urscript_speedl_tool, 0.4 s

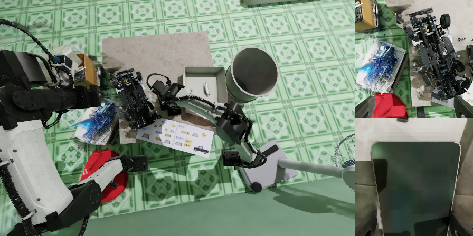R -20 717 231, -3 99 16, 98 -1 21, 87. L -312 432 172, -1 89 45, 100 -1 6, 94. Camera 962, 1 98 20, 100 -1 0

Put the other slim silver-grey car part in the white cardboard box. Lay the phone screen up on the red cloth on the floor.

speedl(in_tool([0.039, 0.002, -0.134, 0.04, 0.07, 0.01]), a=5) # right
rq_move(20) # right
speedl(in_tool([0.000, 0.000, 0.000, 0.00, 0.00, 0.00]), a=5) # left
rq_move(0) # left
